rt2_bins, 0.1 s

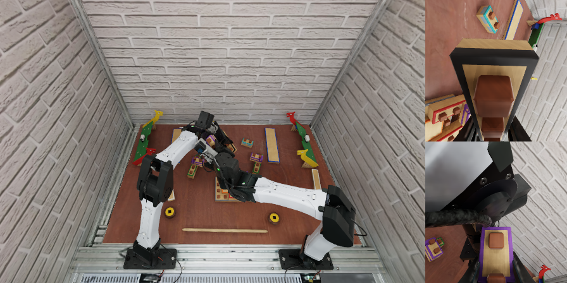R 349 57 309, 96 23 -15, 27 -70 66, 31. L 450 -12 182, 20 -75 -63, 22 -59 77, 31. Camera -118 65 903, 63 0 -78, 0 -100 0

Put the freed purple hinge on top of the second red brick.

0 127 127 127 128 129 128 255 128 128 128 128 128 128 255
